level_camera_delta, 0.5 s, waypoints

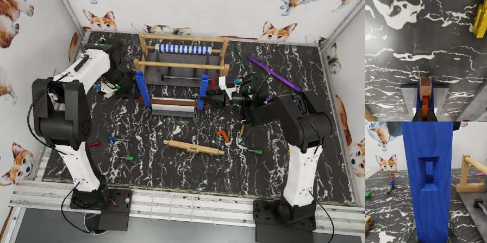R 80 687 404, -100 -1 8, 8 -2 100, 22. L -171 727 422, 33 94 -2, 4 0 100, 6. Camera 801, 1 92 40, 100 -1 0

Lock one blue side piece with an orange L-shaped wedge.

R500500500500500500478 L501501500501500500530
